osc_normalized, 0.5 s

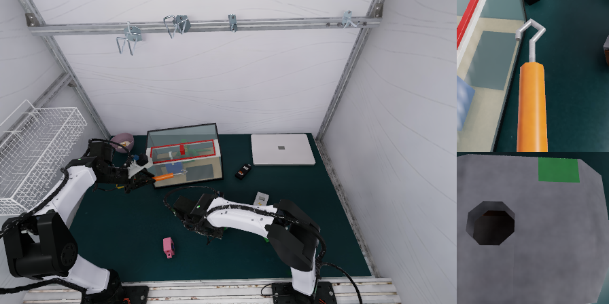R 204 -8 74, 27 -4 -96, -31 -95 -5, 10. L 346 217 189, 31 -72 -62, -94 -31 -11, 19. Camera -129 -75 856, 67 0 -74, -2 -100 -2

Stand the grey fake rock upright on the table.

[-0.005, -0.010, 0.049, 0.085, 0.198, -0.059, 1.00, -0.283, 0.183, -0.201, -0.025, 0.060, 0.297, 1.00]
